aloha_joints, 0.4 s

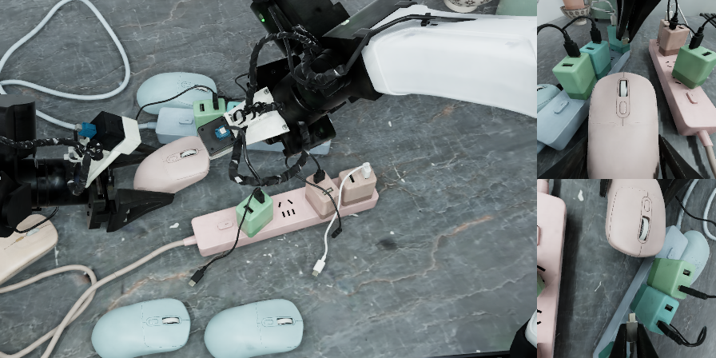R joints 35 101 65 -28 -11 -78, 317 -41 87, 25 40 -88, 85 35 40, 8. L joints -12 114 31 41 61 39, 293 91 35, 17 -93 -33, -98 -18 -1, 65. Camera -119 -12 724, 50 -4 -87, -9 -100 0
[-0.210, 1.990, 0.536, 0.711, 1.065, 0.686, 0.72, 0.611, 1.758, 1.141, -0.490, -0.186, -1.357, 0.08]

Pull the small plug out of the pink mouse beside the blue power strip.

[-0.178, 1.894, 0.523, 0.487, 0.992, 0.789, 0.27, 0.665, 1.823, 1.221, -0.571, -0.086, -1.350, 0.00]
